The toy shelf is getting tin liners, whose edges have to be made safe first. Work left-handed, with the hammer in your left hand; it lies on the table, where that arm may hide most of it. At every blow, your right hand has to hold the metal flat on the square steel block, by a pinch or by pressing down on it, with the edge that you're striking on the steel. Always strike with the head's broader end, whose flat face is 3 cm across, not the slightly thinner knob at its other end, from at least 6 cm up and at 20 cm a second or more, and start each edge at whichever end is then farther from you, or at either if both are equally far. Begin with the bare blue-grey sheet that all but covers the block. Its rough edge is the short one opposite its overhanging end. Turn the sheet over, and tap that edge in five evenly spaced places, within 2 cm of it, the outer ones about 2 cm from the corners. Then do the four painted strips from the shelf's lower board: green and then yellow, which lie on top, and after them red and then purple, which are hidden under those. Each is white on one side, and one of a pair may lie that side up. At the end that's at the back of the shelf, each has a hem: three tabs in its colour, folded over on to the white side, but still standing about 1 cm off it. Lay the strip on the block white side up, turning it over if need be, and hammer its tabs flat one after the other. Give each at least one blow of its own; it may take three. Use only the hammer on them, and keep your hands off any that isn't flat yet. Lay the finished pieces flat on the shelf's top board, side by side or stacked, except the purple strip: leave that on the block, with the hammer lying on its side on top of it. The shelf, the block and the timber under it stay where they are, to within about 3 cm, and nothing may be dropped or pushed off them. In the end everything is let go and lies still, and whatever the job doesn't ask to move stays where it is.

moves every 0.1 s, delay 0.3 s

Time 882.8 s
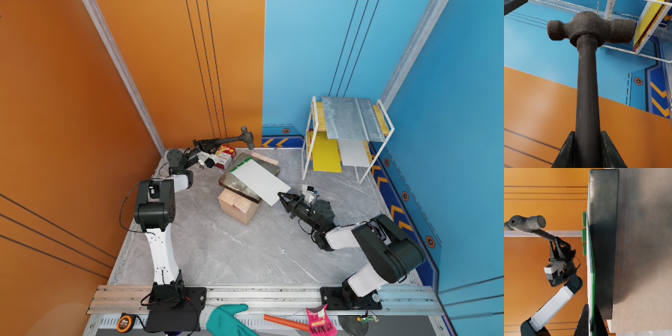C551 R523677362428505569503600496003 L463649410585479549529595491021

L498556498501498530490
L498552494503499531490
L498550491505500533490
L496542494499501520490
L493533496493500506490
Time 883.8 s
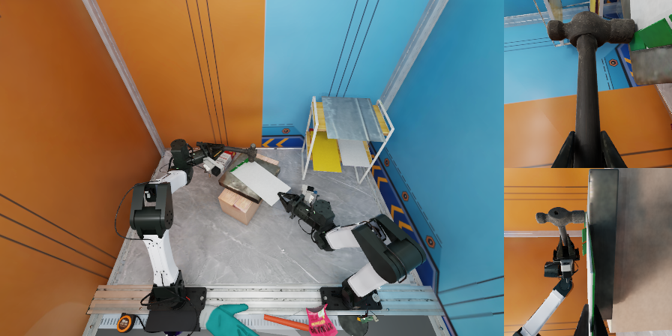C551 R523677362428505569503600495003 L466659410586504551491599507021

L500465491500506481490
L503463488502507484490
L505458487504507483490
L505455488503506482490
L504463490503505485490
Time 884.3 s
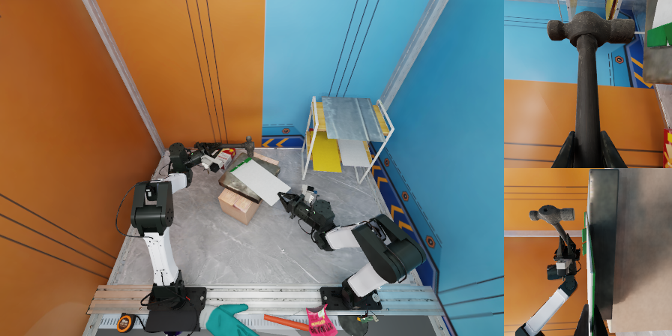C551 R523677362428505569503600496003 L463657412583494555509600497021

L502489494503503498490
L502515498504501511490
L501536500503500521490
L500548501502499526490
L501553499502500529490
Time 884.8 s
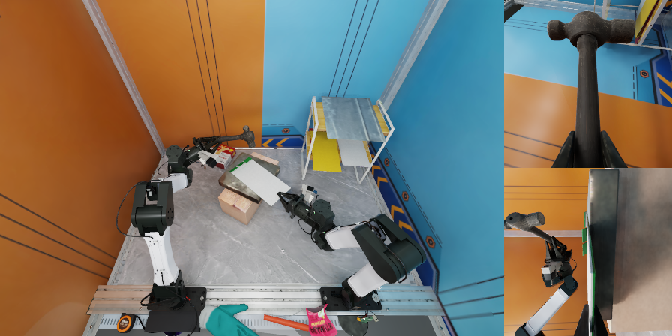C551 R523677362428505569503600496003 L463646409584481551522597500021

L500552495502500531490
L501548492499501529490
L501546489495501527490
L497542492494501516490
L494536494495502507490
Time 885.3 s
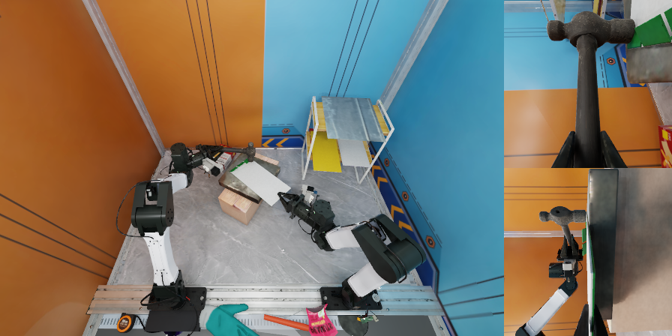C551 R523678362428505569503600495003 L464661411585503553495600503021

L492528495492503497490
L491518495491503490490
L487509494491503485490
L484499494492504484490
L485489492495505485490
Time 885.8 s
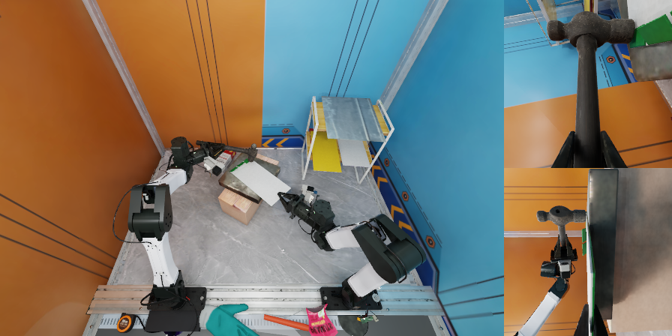C551 R523678362428505569503600495003 L466658410584508553485599508021

L491485490499507489490
L497482486501509490490
L501485485501510492490
L502490485500510493490
L500493487500509494490
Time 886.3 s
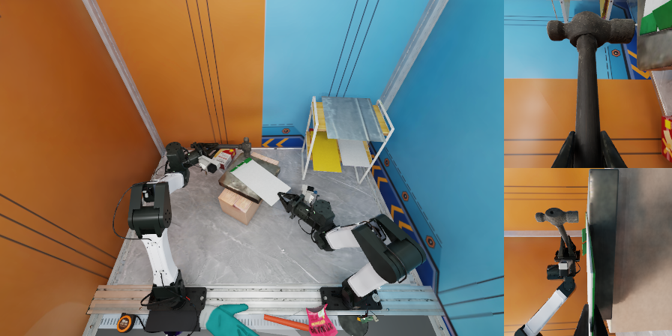C551 R523678362428505569503600496003 L459658413582499558502600499021

L497496490499507494490
L494498492498505494490
L493498493498504494490
L494500494498503495490
L496503495498503497490
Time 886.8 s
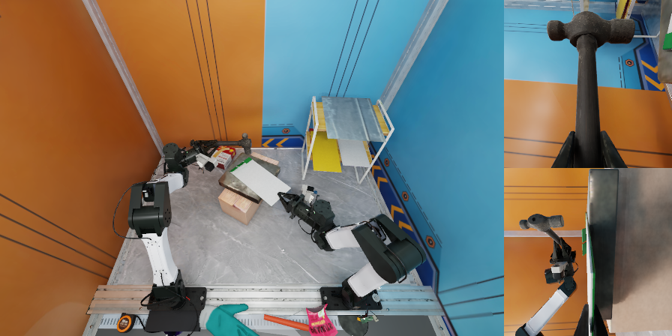C551 R523678362428505569503600496003 L459652410585490552511599501021

L497507497497502499490
L498510498496502499490
L497511500496501499490
L497511500496500499490
L496510501496500500490
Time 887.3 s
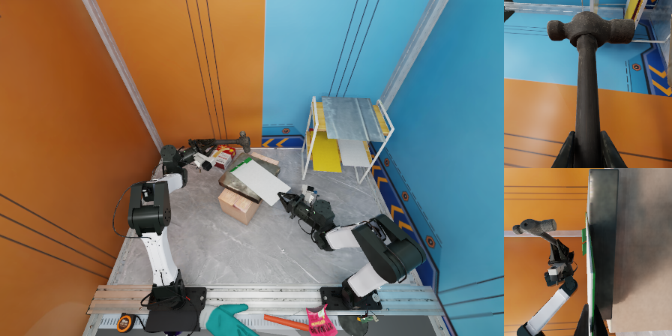C551 R523678362428505569503600496003 L458649409585486550515599502021

L497508501497500500490
L498505501
L500504501
L501502500
hold
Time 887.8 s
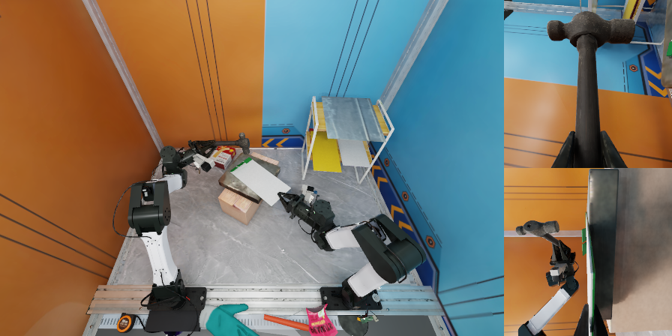C551 R523678362428505569503600496003 L458651408586486550516599500021

hold
L498499496495500494490
L495497492492499489490
L493494488491499484490
L490486488493497482490
L487479488495496480490
L485476489495494479490
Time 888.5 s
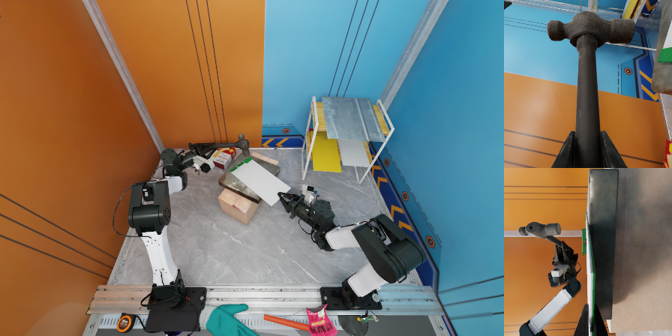C551 R523678362428505569503600496003 L457654407586487550521597490021

L487492494500494492490
L489508498504493506490
L492521501508493517490
L494532501508494524490
L498535499508497529490
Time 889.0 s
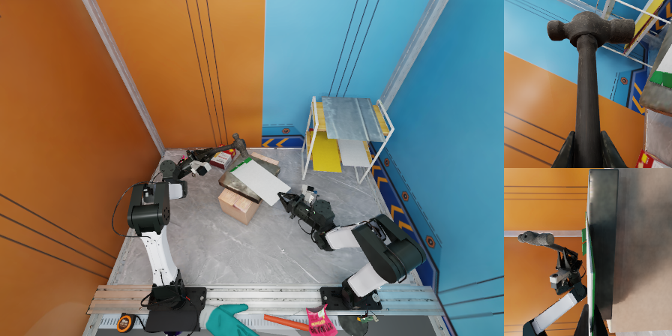C551 R523678362428505569503600496003 L455656402583481552536591477021

L500533497510499532490
L502530494512501533490
L502550495508502535490
L500543496501502520490
L497535497495501506490
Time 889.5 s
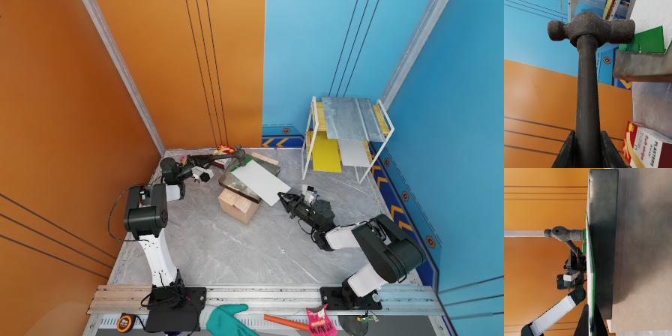C551 R523678362428505569503600495003 L453666403582497558514598484021

L495537498490500500490
L495523498490501493490
L496506497491502488490
L497502497493502488490
L499482496497503485490
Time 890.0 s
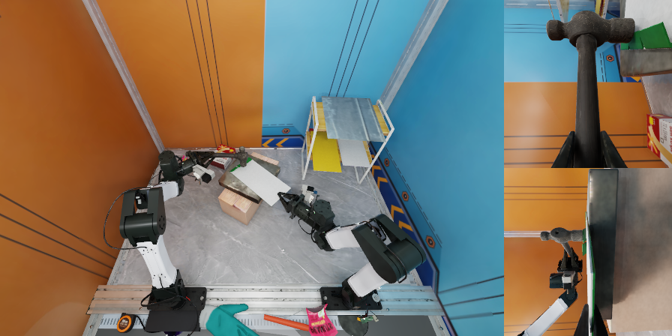C551 R523678362428505569503600495003 L455662402583501556501600497021

L501463494503504483490
L502457493506504486490
L504446491510504484490
L504440492511503483490
L504446494510502485490
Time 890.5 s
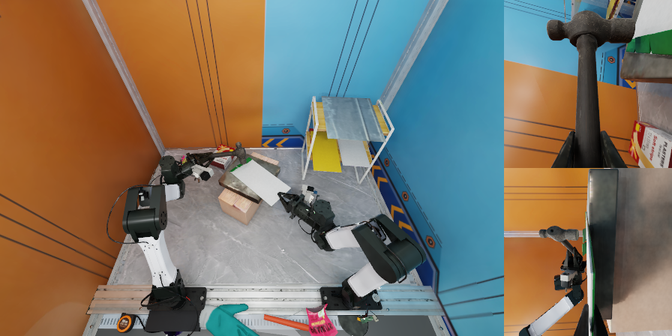C551 R523678362428505569503600495003 L453663403581494559519597484021

L501473497510500499490
L501499500510499511490
L501520501510498521490
L502533500509498527490
L503538499508499530490
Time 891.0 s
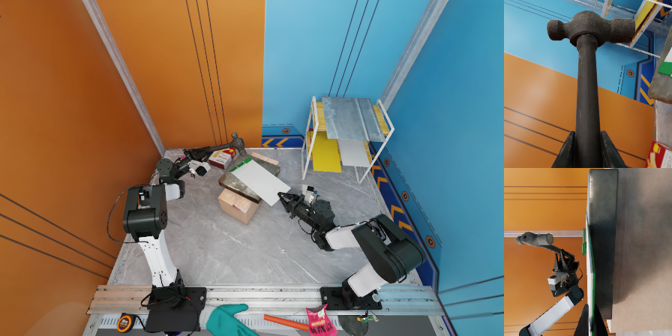C551 R523678362428505569503600495003 L453653401581482556531594486021

L502539496508500532490
L502535493510502533490
L501546493508502535490
L499539495501502520490
L496531496495501506490
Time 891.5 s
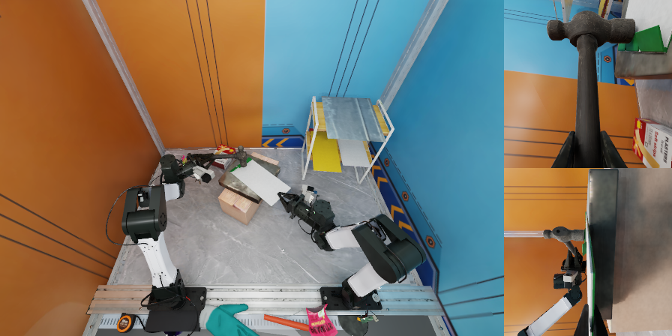C551 R523678362428505569503600495003 L455664402582500557505600492021

L493533498491500500490
L494518498491500493490
L495502497492501487490
L496498497494502487490
L498479496499503485490
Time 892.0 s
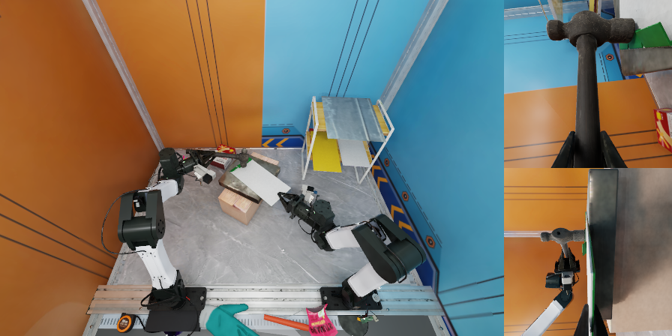C551 R523678362428505569503600495003 L456660401583504556492600505021

L502459494505504483490
L504454492509505485490
L506443489512506484490
L507439488512506483490
L506448490511505486490
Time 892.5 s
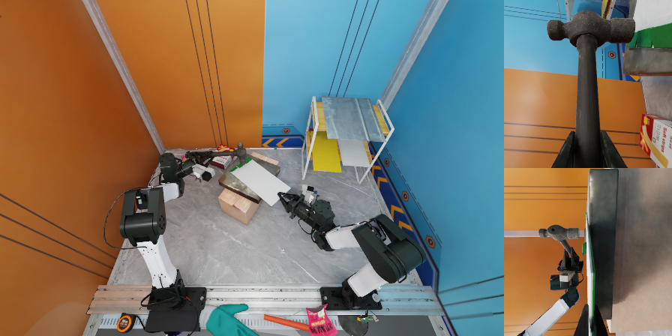C551 R523678362428505569503600495003 L454660403580497561510599492021

L504474493511503499490
L504500496510501512490
L504521498509500522490
L504533498508500528490
L504538497507501531490
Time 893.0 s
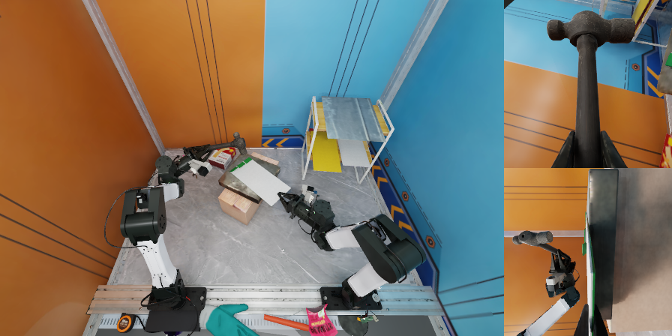C551 R523678362428505569503600495003 L454650401580483557524597495021

L504536493508502532490
L504531491505503530490
L503543491498502528490
L499539494496502517490
L496534495497502508490
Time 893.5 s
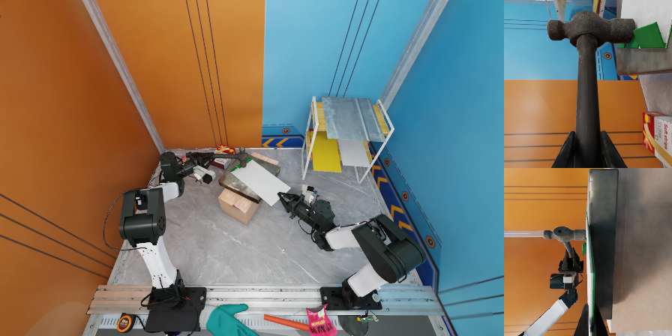C551 R523678362428505569503600495003 L455662402581504558496600499021

L493526496494502497490
L493515497493502490490
L489506497492502485490
L486496496494503484490
L487485494499504486490
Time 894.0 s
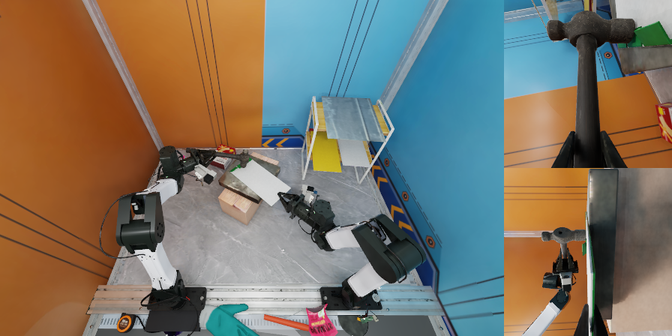C551 R523678362428505569503600495003 L457659401581507558486599507021

L492480493503505491490
L498472490507507492490
L503471488508509493490
L504473488508509494490
L503477488507509495490
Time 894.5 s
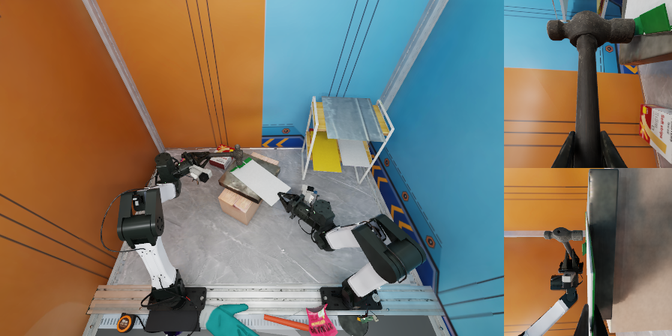C551 R523678362428505569503600495003 L450662403578501563504600494021

L501479489507507496490
L500480491506506496490
L499481492506505496490
L499484494506504497490
L500487495505504499490
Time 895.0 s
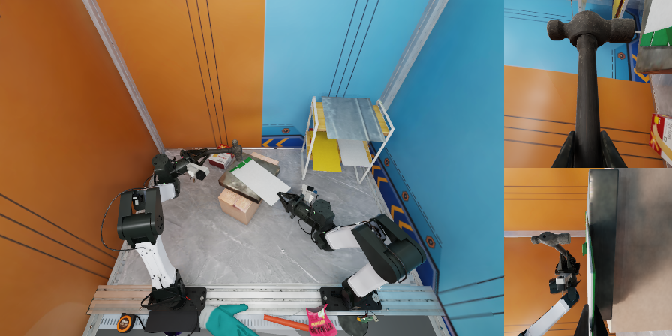C551 R523678362428505569503600495003 L450656401580492559513599495021

L500489496505503500490
L501490497505502501490
L500490498505501501490
L500491499505501501490
L500491499505501501490
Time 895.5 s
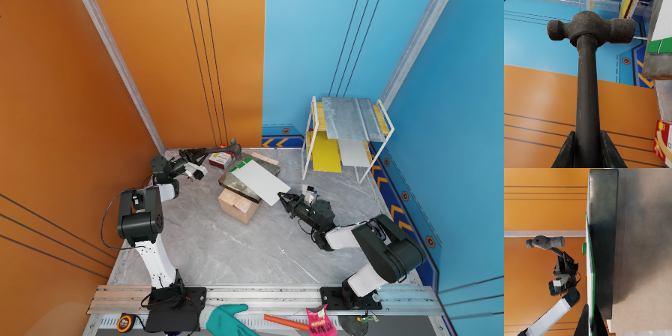C551 R523678362428505569503600495003 L449654400582489557517598495021

L500492499505501501490
L500493500504500501490
L499495501
L499496502
L499497502
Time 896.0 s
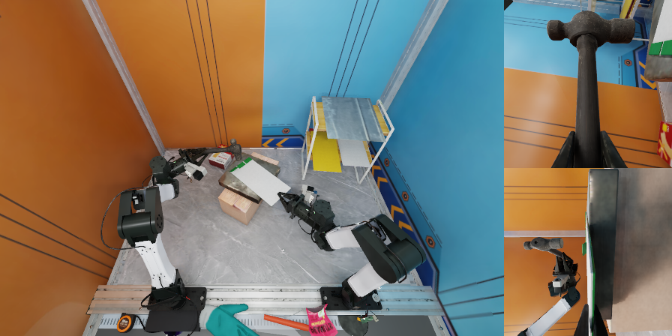C551 R523678362428505569503600495003 L449652399582487555516599498021

L499499502
L499500502
L499501502
hold
hold
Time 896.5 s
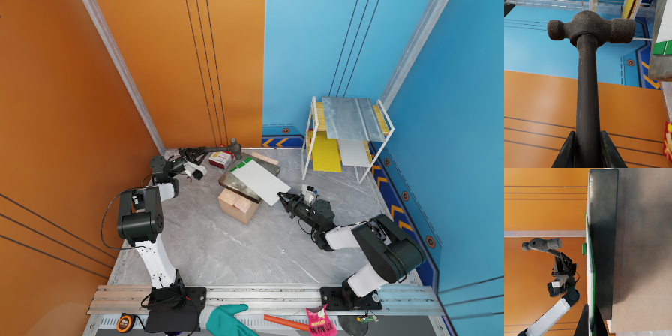C551 R523678362428505569503600495003 L449651399583487555516599500021

L499501502
hold
L499501501
L499501501
L499501501
R500500500501500499498 L497499497496499494490
L495498492493498488490
L493496487490498483490
L492496483489497480490
L492494481489498479490
L493489481490497479490
L494502485494497492490
L496515488499496506490
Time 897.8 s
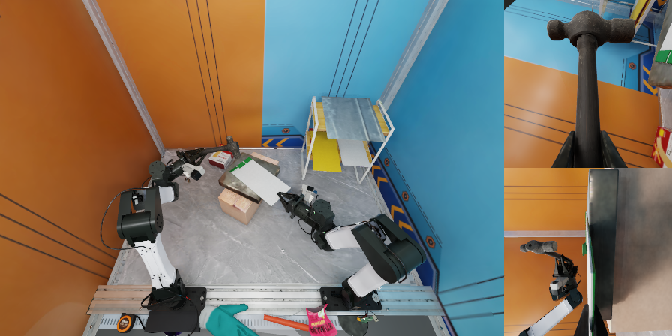C551 R523678362428505569503600495003 L448652397580482558528596491021

L498526490503497518490
L501535491504498525490
L504541489503500529490
L507544486503502531490
L508546484503504532490
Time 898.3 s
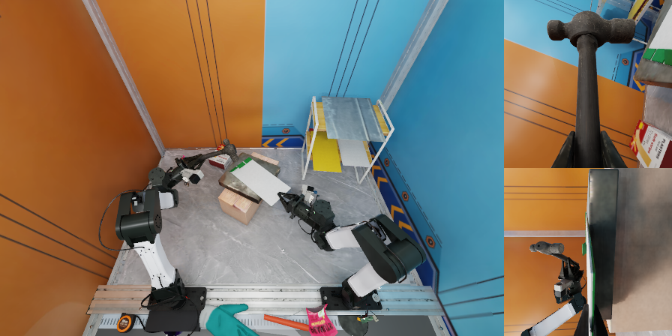C551 R523678362428505569503600496003 L445659396576486564530594484021

L509549483504505533490
L508542485499506519490
L506536486494506504490
L506536485489506497490
L506521484490507491490
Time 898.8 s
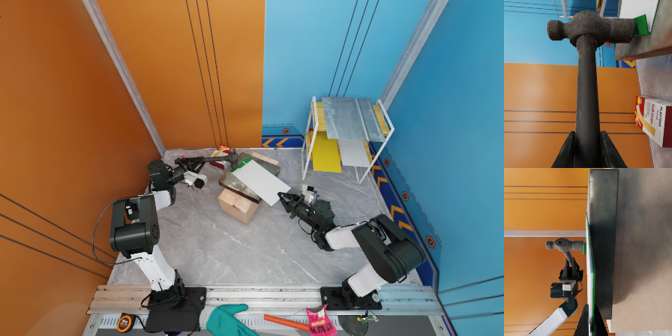C551 R523678362428505569503600496003 L445662396575502567500600497021

L507504484493508485490
L509499484495509486490
L511479483500510484490
L513459481505511482490
L514456480508511485490
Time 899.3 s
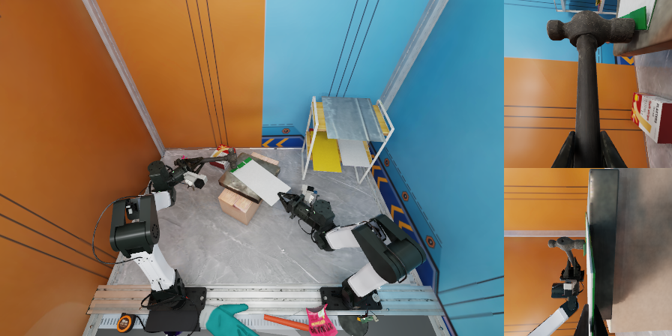C551 R523678362428505569503600496003 L444664396572502569506599491021

L515451479509511484490
L514450481509510482490
L513458483508509485490
L511484486507507499490
L510509489506504512490
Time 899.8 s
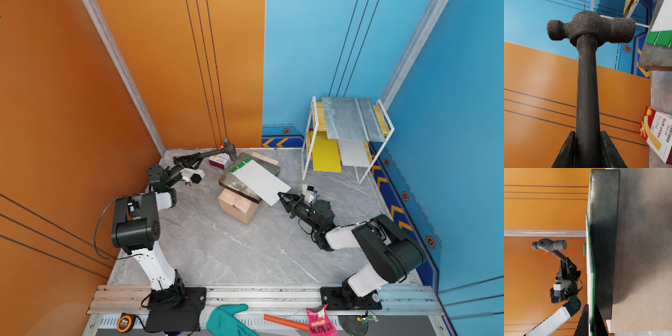C551 R523677362428505569504600496003 L443655395572487568526596491021

L509530492504503521490
L509543492502503527490
L509549490500503530490
L509549487501504531490
L509546483502505532490
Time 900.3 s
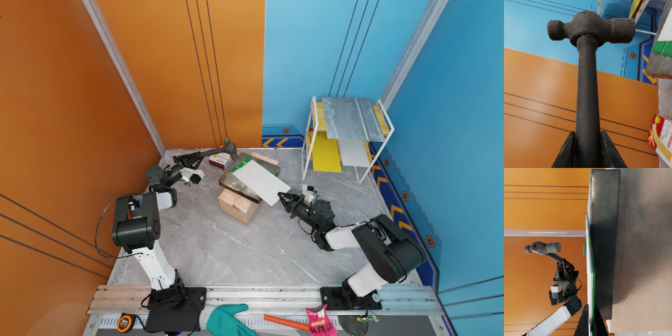C551 R523677362428505569504600496003 L445655394575486565523597495021

L510545482504506533490
L509538483499507519490
L506532485494506504490
L503534486490505497490
L504520486490506490490
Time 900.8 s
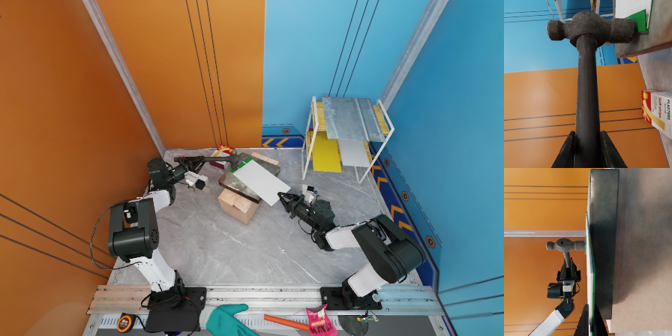C551 R523677362428505569503600496003 L446659394575504567491599504021

L505504485493507485490
L506499485495508486490
L509479484500509483490
L512459482506511481490
L514457481509511484490
